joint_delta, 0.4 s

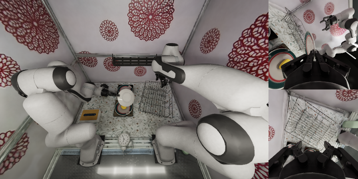R joints 11 -29 -6 -139 -3 110 35, 398 -279 351, 0 0 -100, -96 -28 0, 85. L joints 10 13 -4 -142 -71 87 47, 367 100 218, -21 -98 -6, -43 3 90, 5. Camera -127 -51 896, 64 -1 -77, -1 -100 0

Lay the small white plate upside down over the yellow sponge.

R501501500498501502500501 L501548515502519521386496
